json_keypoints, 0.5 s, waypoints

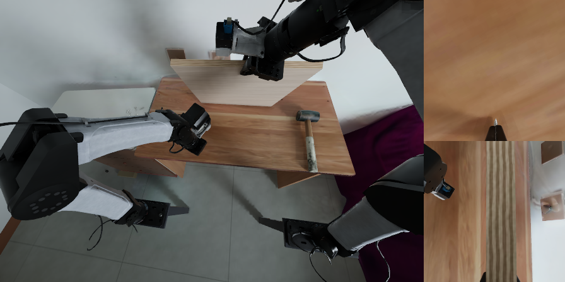R 368 -24 328, 40 48 -78, 89 -1 45, 17. L 271 134 14, 15 -8 -99, -46 -89 0, 2. Camera 46 5 570, 43 11 -90, 12 -99 -7
{"right": {"points": [319.6, -82.4, 421.5, 351.3, -24.1, 319.8, 384.0, -24.3, 336.5]}, "left": {"points": [253.4, 143.1, 132.7, 266.1, 124.3, 14.4, 276.0, 143.5, 14.4]}}

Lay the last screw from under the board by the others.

{"right": {"points": [318.1, -81.2, 421.1, 355.7, -22.6, 322.8, 375.4, -22.6, 332.8]}, "left": {"points": [249.8, 145.6, 173.9, 264.3, 127.2, 55.7, 273.6, 145.2, 55.8]}}
